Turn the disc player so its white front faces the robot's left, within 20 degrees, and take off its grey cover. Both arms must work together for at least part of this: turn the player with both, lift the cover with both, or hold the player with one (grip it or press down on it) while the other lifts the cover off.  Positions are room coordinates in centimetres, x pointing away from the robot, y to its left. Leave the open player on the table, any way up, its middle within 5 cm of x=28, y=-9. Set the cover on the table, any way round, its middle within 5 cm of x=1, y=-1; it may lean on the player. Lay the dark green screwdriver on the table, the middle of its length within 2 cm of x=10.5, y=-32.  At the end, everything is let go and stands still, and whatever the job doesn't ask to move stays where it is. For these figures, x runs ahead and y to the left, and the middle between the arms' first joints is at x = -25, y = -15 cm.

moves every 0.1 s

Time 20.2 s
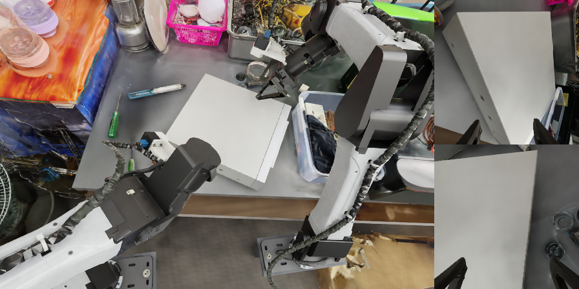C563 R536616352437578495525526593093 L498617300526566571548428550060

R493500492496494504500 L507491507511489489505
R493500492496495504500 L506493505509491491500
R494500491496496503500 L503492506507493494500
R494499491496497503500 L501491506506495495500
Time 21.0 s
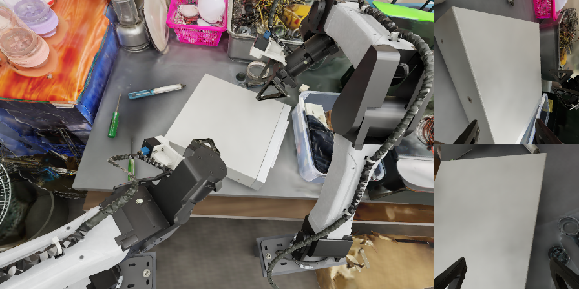C563 R535616351435576491520529594093 L500616302524558578537420548063

R498501497 L500498501
R499501498
R499502498
R499502499
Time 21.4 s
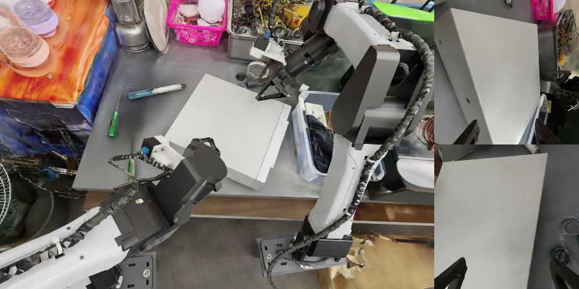C563 R535616351435575490520530593093 L500615302524557579537420547063

R499502499
hold
hold
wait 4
R501512499499499501500 L501512501
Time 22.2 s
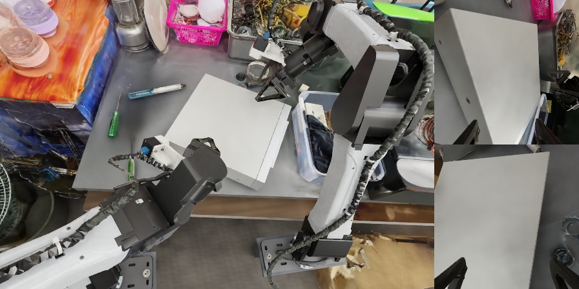C563 R534616350435575489520531593093 L500615302524557579537420547063

R500523498498498501500 L502523503
R500522498498498501500 L502523503
R500523499500497501500 L504521506
R500519500502497502500 L507514508501500497500
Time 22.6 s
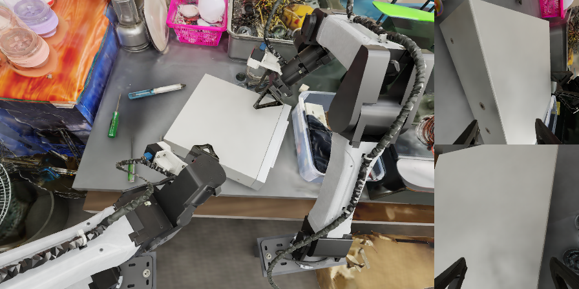C563 R534624348434574485519536591093 L500623302523558578539421548063

R499517500502496502500 L507514508501500497500
R498513498502497502500 L507512510
R497509497503497501500 L508507512501500497500
R496505495503498501500 L508503513501500497500
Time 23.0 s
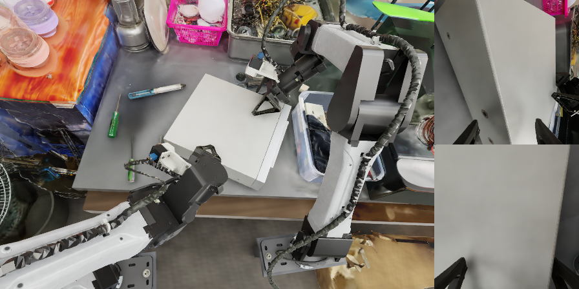C563 R534629347434573483518538591093 L501628304523558578539421547063

R497499498504498501500 L506501510501501497500
R496497496502497501500 L507496508501501496500
R494497493501497501500 L507493508502501495500
R493497491499497501500 L507492507502500495500
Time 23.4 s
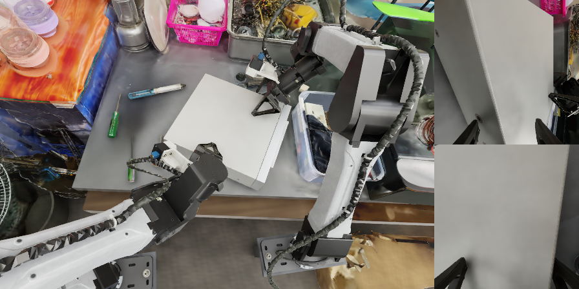C563 R534629347433572484518537591093 L502628305524556579538420546063

R492496489498496501500 L507491507502500495500
R492496489498496501500 L506493506501500496500
R493496489498496501500 L505495506501500497500
R493496489498496501500 L505495506501500497500
R493496489498496501500 L505495506501500497500
R493496489498496501500 L505495506501500497500
R492496489498496501500 L505495506501500497500
R493496489498496501500 L505495505501500497500
R493496489498496501500 L505495505501500497500
R493496489498496501500 L505495505
R493496489498496501500 L505495505501500497500
R490495484495496502500 L508489508502500494500
R487493478492496503500 L512482511504500492500
R488493472488496502500 L511477514506499491500
R489493465485495501500 L509473518508497490500
R492494463482499499500 L505471522510500491500
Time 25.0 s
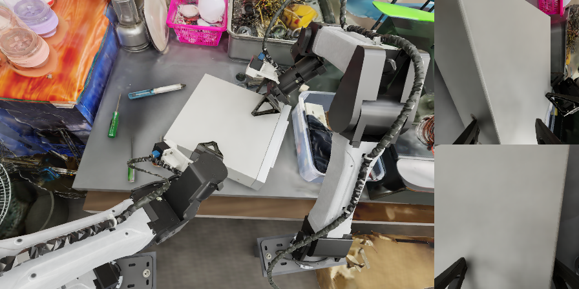C563 R534629347433572484518537591093 L503627306525555579537419545063

R496494461480502497500 L501470526512503492500
R495493456477505496500 L497470528513508492500
R494492451473508495500 L494469528514512492500
R493491444470509495500 L493469525515515493500
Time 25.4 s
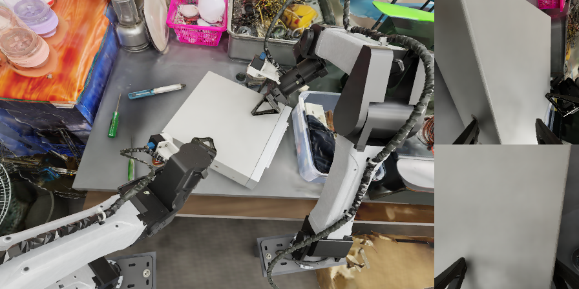C563 R534629347433574489526537589094 L499627309533555577539418542064

R492490441468510495500 L495469522515516494500
R491490441468508497500 L500469518515514495500
R490490441467508497500 L502470516514514495500
R489490441466508498500 L503470515514514494500
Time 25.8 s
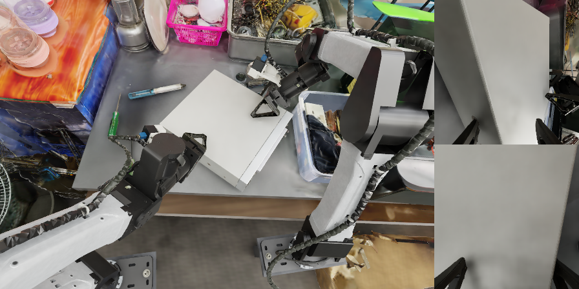C563 R535629344435575493535539585094 L495627311543554573544417535064

R488489439466509499500 L502470515514514494500
R488490441467507500500 L505470514514511494500
R487490441467507500500 L506470513514511495500
R486490441467507501500 L506471513514513495500
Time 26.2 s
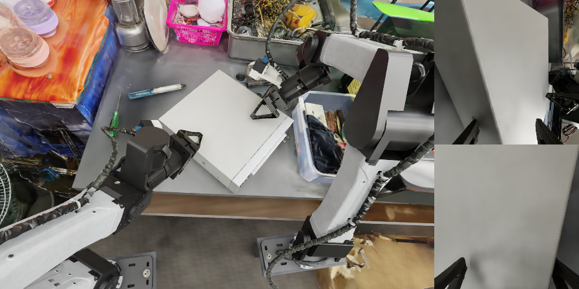C563 R535628342436576493541542581094 L493627312548553570546417531064

R486490442468506501500 L506471513514511494500
R486490445469504502500 L509471512514509494500
R486490448471503502500 L512472510513506495500
R486490449472502503500 L512472510513505494500
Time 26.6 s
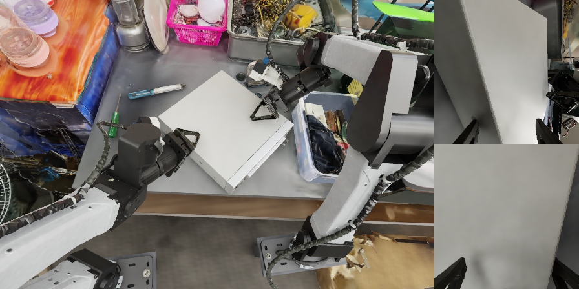C563 R535628341436577494546544577094 L491627313552552567548416527064

R486490449472501503500 L512472511512504494500
R486490449472501503500 L511472511512504494500
R486490449472501503500 L512472511512504494500
R486490449472501503500 L511472511512504494500
R486490449472500503500 L512472511512504494500
R489491445471503502500 L510475508511507494500
R492492442470506501500 L509478506510510494500
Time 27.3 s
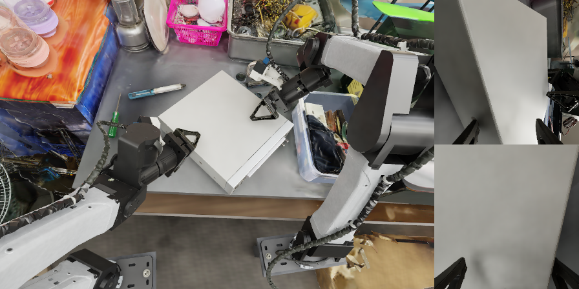C563 R536628340436577494547544576094 L491627313553552567548416526064

R492492442470505501500 L510477506510510494500
R492491441468507501495 L510478506511511495500
R492491442468507501495 L510478505511512495500
R493491440467508501500 L510479505511513495500
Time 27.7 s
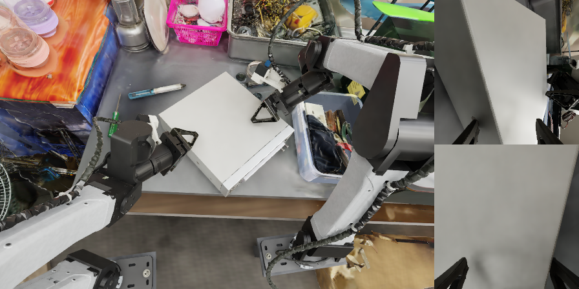C563 R536628338438578495552546572090 L490627313558551564549416523064

R492490442468507502500 L512479505510512495500
R491490444468507502500 L511479507510513495500
R490490445467509502500 L509479509510514496500
R490490445467509502495 L509480510510515496500
